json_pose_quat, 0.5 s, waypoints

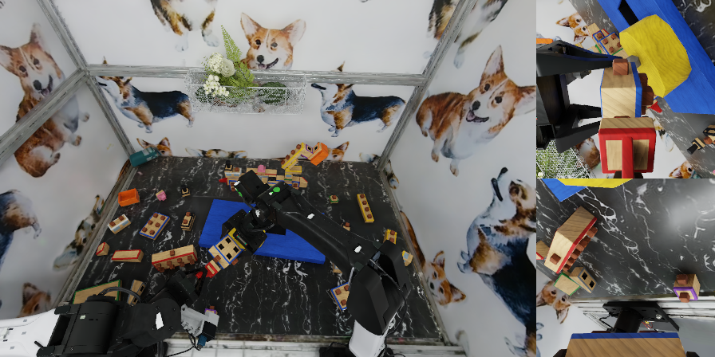R 241 41 184, -15 57 -81, -60 -70 -39, 64. L 147 98 229, 77 -41 -49, -18 59 -79, 5. Camera -49 -51 803, 65 0 -76, 2 -100 2
{"right": {"position": [0.241, 0.041, 0.184], "rotation": [0.264, -0.908, 0.281, 0.165], "gripper": 0.064}, "left": {"position": [0.147, 0.098, 0.229], "rotation": [0.351, -0.269, 0.820, -0.365], "gripper": 0.005}}

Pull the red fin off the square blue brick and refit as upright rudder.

{"right": {"position": [0.238, 0.042, 0.186], "rotation": [0.261, -0.909, 0.278, 0.168], "gripper": 0.023}, "left": {"position": [0.149, 0.099, 0.234], "rotation": [0.358, -0.273, 0.812, -0.370], "gripper": 0.000}}
